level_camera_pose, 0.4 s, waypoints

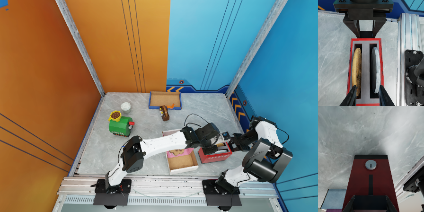R 430 770 308, -36 93 -5, 13 0 -99, 36. L 297 688 284, 70 71 9, 13 0 -99, 31. Camera 882, 0 77 64, 100 0 0
R607693327464593495513500401036 L574672321570571509513500401031

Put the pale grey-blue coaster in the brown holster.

R607693327464593495513500401000 L579678318570570509513500401030
